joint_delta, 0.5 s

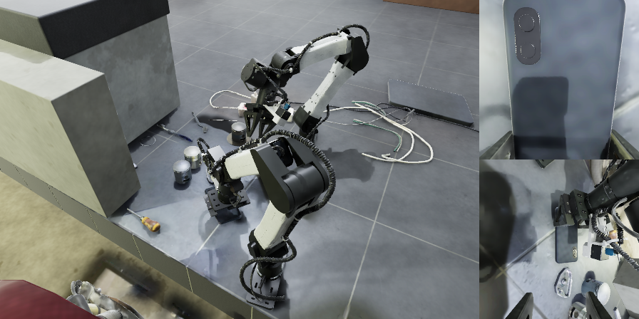R joints 39 57 47 -45 -31 -91, 141 -52 177, 5 72 -70, 62 52 58, 45. L joints -38 76 32 -31 3 10, 180 130 14, 17 -19 -97, -74 -67 0, 77. Camera -60 690 773, 24 -70 -67, -95 -32 0

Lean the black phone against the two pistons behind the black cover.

R500500500499500500499 L543484580374580518459
